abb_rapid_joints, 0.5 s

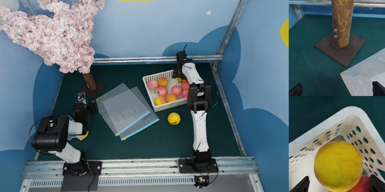R joints 4 140 127 -55 12 19, 566 -298 69, 38 -19 -91, -31 -95 7, 81. L joints 0 89 18 49 -7 -2, 374 326 76, 92 12 -38, 13 -99 -1, 91. Camera -194 -35 966, 56 0 -83, -2 -100 -2
T_ROB_R: MoveAbsJ [4.4,140.1,127.1,-54.7,11.9,19.2], vmax, fine, tool0;
T_ROB_R: g_MoveTo 81.4;
T_ROB_L: MoveAbsJ [0.1,89.3,17.8,49.3,-7.1,-2.2], vmax, fine, tool0;
T_ROB_L: g_MoveTo 91.4;

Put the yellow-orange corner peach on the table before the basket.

T_ROB_R: MoveAbsJ [3.6,145.5,129.6,-50.0,10.6,18.3], vmax, fine, tool0;
T_ROB_R: g_MoveTo 81.2;
